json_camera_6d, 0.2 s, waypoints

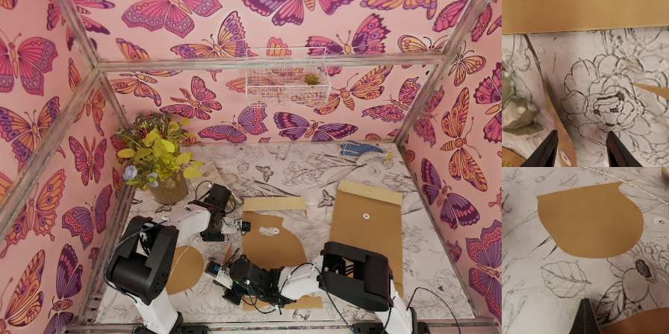R -104 358 855, -76 21 61, 28 -75 60, 0. L -118 216 954, 0 37 93, -3 93 -37, 49. Camera 904, -2 -63 -78
{"right": {"position": [-0.104, 0.358, 0.855], "rotation": [-0.584, -0.631, -0.511, 0.283, -0.748, 0.600], "gripper": 0.000}, "left": {"position": [-0.118, 0.216, 0.954], "rotation": [0.999, 0.032, -0.010, -0.034, 0.928, -0.372], "gripper": 0.049}}

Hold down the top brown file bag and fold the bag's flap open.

{"right": {"position": [-0.098, 0.365, 0.862], "rotation": [-0.606, -0.625, -0.493, 0.283, -0.748, 0.601], "gripper": 0.000}, "left": {"position": [-0.113, 0.188, 0.951], "rotation": [1.000, 0.007, -0.007, -0.008, 0.977, -0.213], "gripper": 0.050}}
